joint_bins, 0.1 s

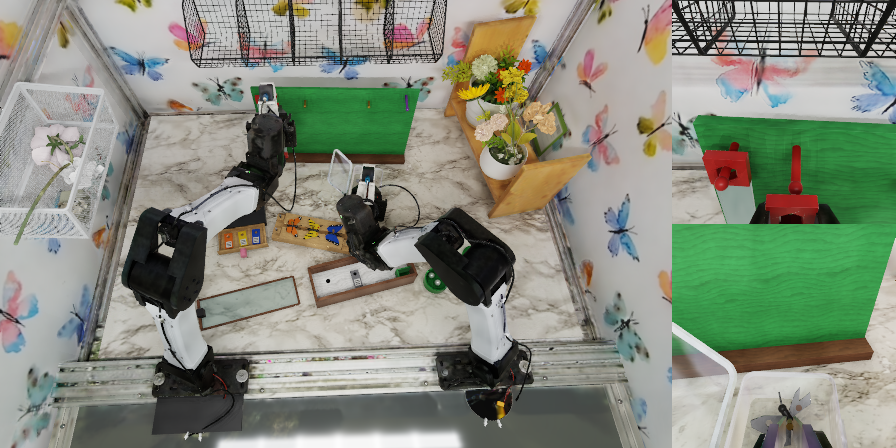R joints 40 119 55 40 50 20, 435 -73 81, 95 -16 -27, -17 -99 -2, 22. L joints -24 111 74 24 -24 -5, 547 142 229, 98 1 -18, 1 -100 0, 22. Camera -91 16 901, 45 -1 -89, -3 -100 0

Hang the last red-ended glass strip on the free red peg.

128 128 128 128 128 128 48 128 130 130 128 128 128 47
